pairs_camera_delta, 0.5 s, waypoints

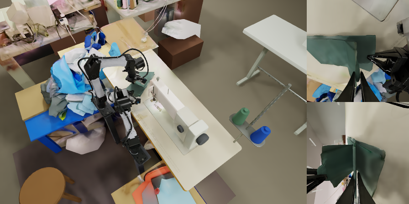R -164 -82 1451, 43 -49 76, -15 79 59, 3. L -151 -152 1411, 3 50 87, -44 79 -44, 10. Camera 1197, 0 -56 -83

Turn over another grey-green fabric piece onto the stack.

R: rotation rx=+0.1 ry=+0.1 rz=+0.1 grip=-3 | L: position x=-10 y=+29 z=+9 rotation rx=-3.4 ry=+0.2 rz=+4.4 grip=-10
